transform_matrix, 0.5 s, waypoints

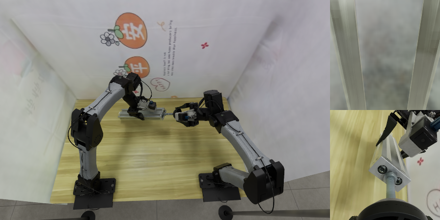R 268 -112 234, 31 82 -48, 81 3 58, 58. L 329 56 140, -18 -43 -89, -93 36 2, 60. Camera -131 -25 949, 51 -3 -86, -5 -100 1
right matrix: -0.489 0.814 0.313 0.268 0.572 0.028 0.820 -0.112 0.658 0.580 -0.479 0.234; gripper: 0.058
left matrix: -0.308 -0.935 -0.179 0.329 -0.831 0.356 -0.428 0.056 0.464 0.017 -0.886 0.140; gripper: 0.060

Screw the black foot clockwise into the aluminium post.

right matrix: 0.589 0.749 0.304 0.270 0.229 -0.515 0.826 -0.110 0.775 -0.417 -0.475 0.237; gripper: 0.018
left matrix: -0.313 -0.932 -0.180 0.329 -0.828 0.361 -0.429 0.056 0.465 0.014 -0.885 0.140; gripper: 0.019
